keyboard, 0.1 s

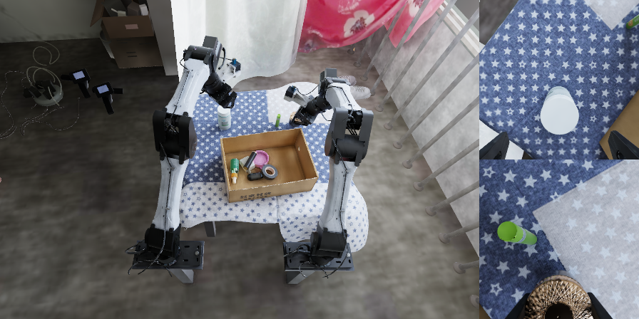R 244 846 714, -42 87 25, 50 0 86, 49. L -44 744 708, 26 93 25, 70 -1 -71, 89. Camera 901, 2 85 52, 100 -2 0

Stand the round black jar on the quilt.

R> f4 w2 x43 L> r2
